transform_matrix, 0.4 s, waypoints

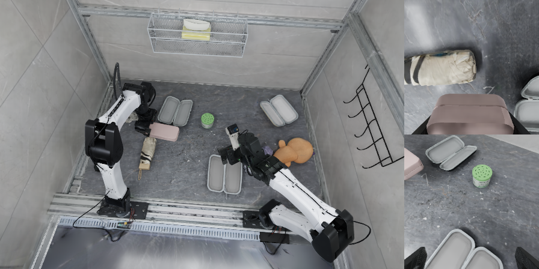R 249 -122 187, 66 41 -63, 53 -85 0, 93. L 347 241 114, -4 -4 -100, 99 -13 -3, 68. Camera -180 -24 985, 51 2 -86, 7 -100 2
right matrix: 0.536 0.530 0.657 0.249 0.335 -0.848 0.412 -0.122 0.775 0.000 -0.632 0.187; gripper: 0.093
left matrix: 0.129 0.991 -0.037 0.347 0.990 -0.131 -0.043 0.241 -0.048 -0.031 -0.998 0.114; gripper: 0.068

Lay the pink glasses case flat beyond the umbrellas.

right matrix: 0.654 0.065 0.754 0.280 0.044 -0.998 0.048 -0.262 0.755 0.002 -0.655 0.187; gripper: 0.094
left matrix: -0.327 0.945 -0.013 0.421 0.945 0.327 -0.013 0.375 -0.008 -0.017 -1.000 0.086; gripper: 0.027
